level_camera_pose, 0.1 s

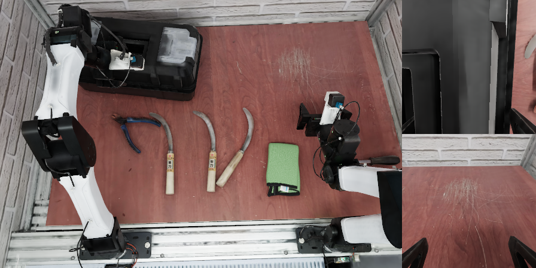R 342 823 375, 0 36 93, 100 -1 0, 95. L -244 765 486, 36 88 30, -10 36 -93, 95. Camera 915, -2 94 33, 100 2 0
R586706344500536593600499500095 L439691371536588530490536407095

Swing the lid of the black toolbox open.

L438691373536589528489534406095
